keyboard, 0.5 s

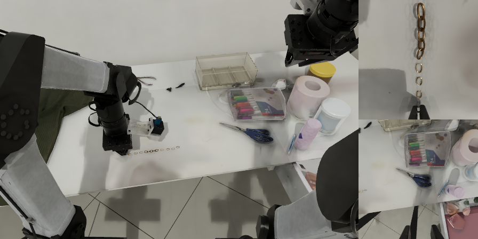R 221 266 400, -2 90 43, 100 2 0, 23. L -157 542 388, -1 100 -1, 18 -1 -98, 5. Camera 560, 0 73 68, 100 1 0

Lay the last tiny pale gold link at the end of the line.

L> a1 r4 s1 z19
